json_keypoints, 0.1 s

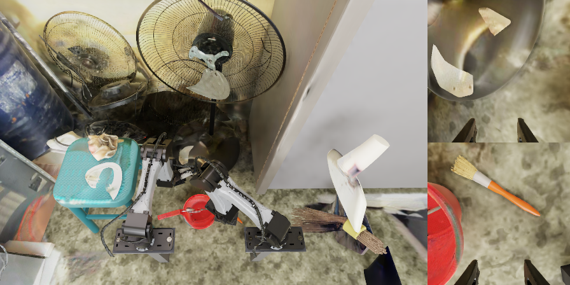R 163 -83 146, 25 -7 -97, -24 -97 1, 45. L 406 146 129, 52 -29 -80, -85 -29 -44, 41. Camera -171 0 1386, 52 -2 -85, -1 -100 1
{"right": {"points": [133.3, -74.7, 262.0, 171.2, -51.5, 145.8, 155.6, -114.9, 146.4]}, "left": {"points": [343.6, 181.4, 225.6, 379.9, 137.3, 115.7, 431.9, 155.4, 142.7]}}

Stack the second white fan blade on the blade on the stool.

{"right": {"points": [153.9, -107.3, 252.2, 167.8, -72.3, 133.5, 180.5, -137.4, 134.3]}, "left": {"points": [363.7, 198.4, 185.1, 427.3, 175.1, 81.3, 469.7, 171.1, 126.9]}}
